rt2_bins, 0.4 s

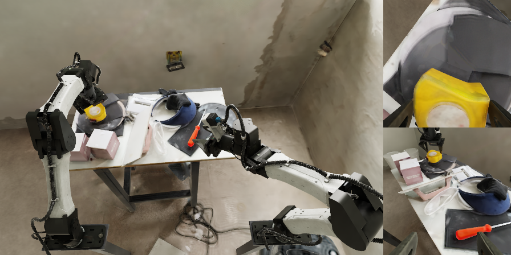R 295 -81 199, 53 78 -34, 82 -57 -1, 66. L 520 392 89, 22 23 -95, 68 -73 -2, 84. Camera -129 -31 863, 56 -2 -83, -2 -100 1

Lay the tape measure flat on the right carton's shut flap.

0 128 128 128 128 128 128 76 98 115 170 127 126 128 58
